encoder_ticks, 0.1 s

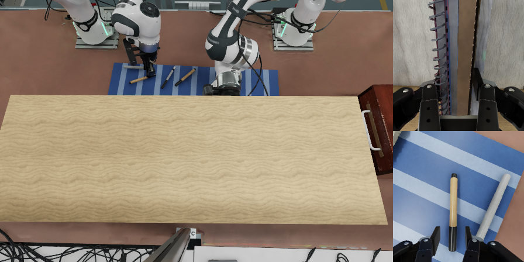R joints 40 7 14 -151 -27 148 147, 242 -223 52, 9 -23 -97, -93 -37 0, 40. L joints -53 25 11 -116 126 119 -64, 653 133 303, 100 0 2, 2 -2 -100, 39. Camera 880 27 1034, -32 -1 -95, -1 100 -1
2503,2128,2212,329,1743,3734,3717,40,1443,2330,2177,730,3482,3399,1321,39

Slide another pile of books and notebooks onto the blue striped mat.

2503,2128,2212,329,1743,3734,3717,40,1444,2330,2178,733,3478,3413,1341,0
